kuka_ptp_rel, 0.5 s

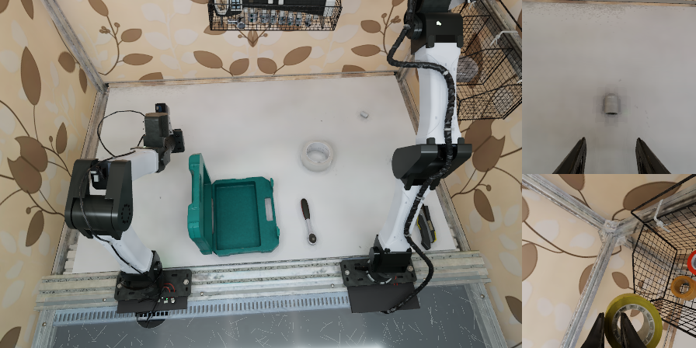R joints -3 117 146 -43 32 62, 532 -423 477, 80 -56 -21, -47 -37 -80, 14. L joints -6 99 49 8 -6 -6, 443 279 80, 75 3 -66, 4 -100 0, 44. Camera -175 31 917, 49 -3 -87, -6 -100 0

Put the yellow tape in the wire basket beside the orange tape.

R: PTP_REL {A1 -3.16, A2 1.87, A3 -2.62, A4 3.30, A5 -2.96, A6 -0.20}
R: GRIP(8.8)
L: GRIP(44.8)
